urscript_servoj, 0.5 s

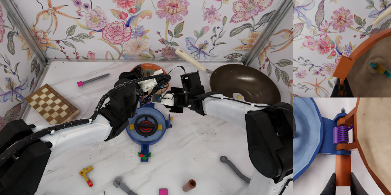R joints 19 113 70 -5 -22 -69, 446 -79 60, 45 56 -70, 85 -4 52, 24. L joints -40 105 62 43 -29 65, 458 27 245, 98 -19 0, -8 -40 -91, 5. Camera 8 8 696, 58 -1 -81, 0 -100 1
servoj([0.3367, 1.9789, 1.2182, -0.0858, -0.3868, -1.2111]) # right
rq_move(192) # right
servoj([-0.6944, 1.8327, 1.0804, 0.7426, -0.5010, 1.1352]) # left
rq_move(242) # left

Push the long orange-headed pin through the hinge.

servoj([0.3408, 1.9839, 1.2250, -0.0859, -0.3832, -1.2017]) # right
rq_move(255) # right
servoj([-0.6956, 1.8341, 1.0837, 0.7361, -0.5148, 1.1364]) # left
rq_move(201) # left
